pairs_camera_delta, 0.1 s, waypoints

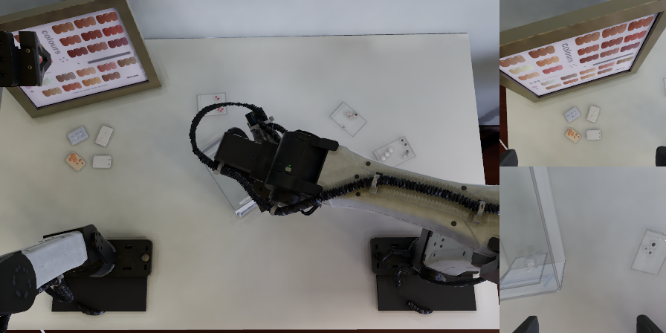R 56 20 736, 2 4 100, 90 -44 0, 66. L -338 -153 608, 5 -24 97, 100 2 -4, 93. Camera 851, -3 -20 -98

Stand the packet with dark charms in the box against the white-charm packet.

R: position x=+80 y=-6 z=+20 rotation rx=+28.0 ry=-10.8 rz=+14.2 grip=+9 | L: position x=+0 y=+0 z=+0 rotation rx=+0.1 ry=+0.4 rz=+0.6 grip=+1
